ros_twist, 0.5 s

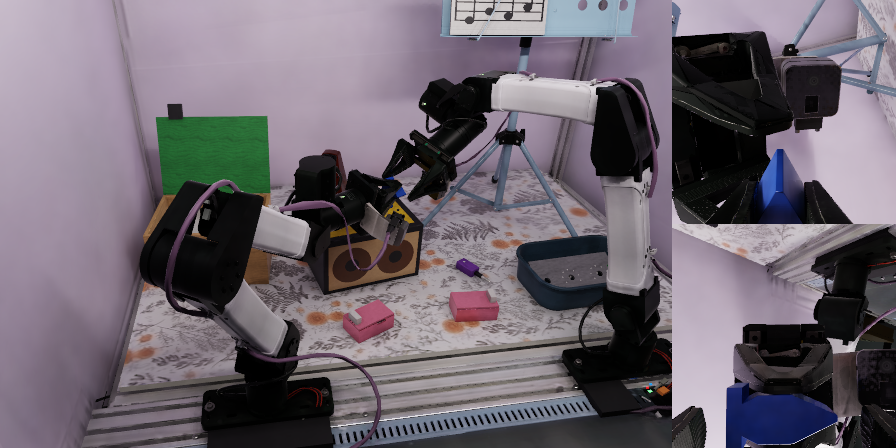R 253 41 257, -34 80 -49, -84 -49 -22, 61. L 246 57 249, 50 -86 -2, 18 13 -98, 18. Camera -568 289 688, 84 -13 -52, -15 -99 1

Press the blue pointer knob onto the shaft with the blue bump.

right_twist: {linear: {x: 0.000, y: 0.003, z: -0.002}, angular: {x: 0.00, y: 0.00, z: 0.00}}
right_gripper: {position: 0.062}
left_twist: {linear: {x: 0.000, y: 0.000, z: 0.000}, angular: {x: 0.00, y: 0.00, z: 0.00}}
left_gripper: {position: 0.004}
